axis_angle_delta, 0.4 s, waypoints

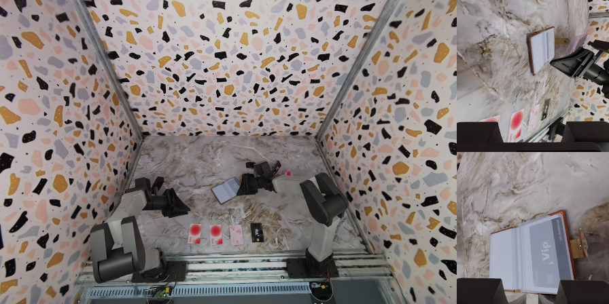R 327 -30 23, 28 69 -67, 33 -73 -60, 15. L 201 209 114, 27 -79 -56, 20 -52 83, 22. Camera -133 61 883, 66 -4 -75, -3 -100 3

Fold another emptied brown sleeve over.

right position: 2.0 0.8 2.0; rotation: 0.43 -0.90 -0.03 6.6; gripper: 1.6
left gripper: 2.2
